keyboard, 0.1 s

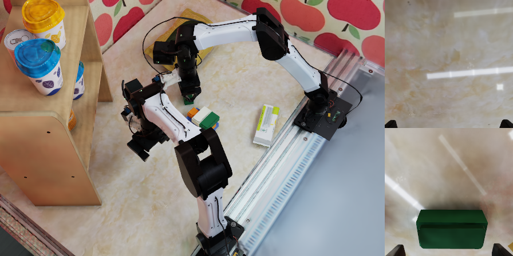R -9 1124 859, 3 100 0, -22 1 97, 78. L -104 1052 592, 0 100 -1, 67 0 74, 92. Camera 1170, 0 85 53, 100 -1 0

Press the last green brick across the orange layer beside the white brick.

R> f3 x1
